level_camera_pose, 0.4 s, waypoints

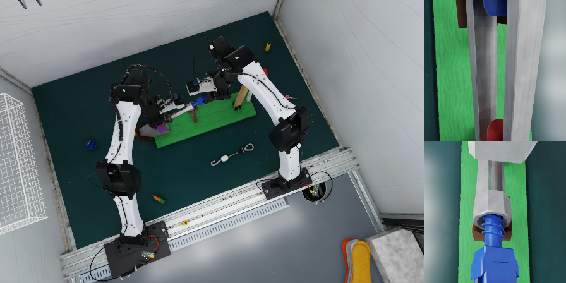R -23 889 387, -53 83 -19, -33 0 94, 26. L -166 955 334, 45 89 2, 28 -12 -95, 29. Camera 1093, 0 97 25, 100 0 0
R494722347447583481467500594026 L458739334545589502528488405029

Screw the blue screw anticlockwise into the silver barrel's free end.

R493722346452585481472505596000 L458739334545589502528488405000
